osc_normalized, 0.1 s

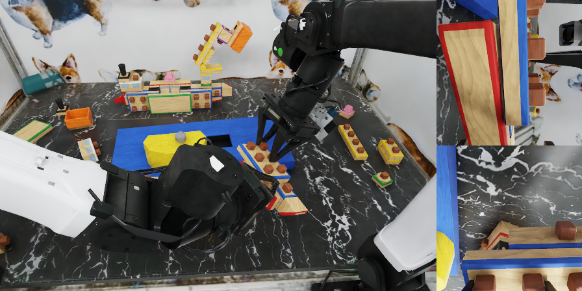R 228 -153 146, -10 40 -91, -95 -32 -4, 45. L 129 -124 139, 55 -72 -42, 8 -46 88, 51. Camera -158 -35 505, 74 -4 -67, -6 -100 0

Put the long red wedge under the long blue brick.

[0.003, 0.001, -0.036, -0.047, -0.012, 0.026, 1.00, 0.046, 0.043, 0.028, 0.051, -0.020, 0.008, -0.12]
